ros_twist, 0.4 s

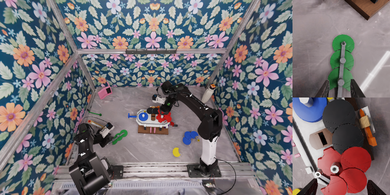R 356 -70 162, 6 24 -97, 89 -46 -6, 70. L 200 302 78, 43 -50 -75, -73 -69 3, 31. Camera -119 62 883, 64 -1 -77, -1 -100 0

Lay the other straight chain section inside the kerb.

right_twist: {linear: {x: -0.085, y: 0.087, z: -0.004}, angular: {x: 0.72, y: -0.15, z: -0.04}}
right_gripper: {position: 0.075}
left_twist: {linear: {x: 0.010, y: -0.005, z: -0.019}, angular: {x: 0.01, y: -0.01, z: 0.02}}
left_gripper: {position: 0.032}
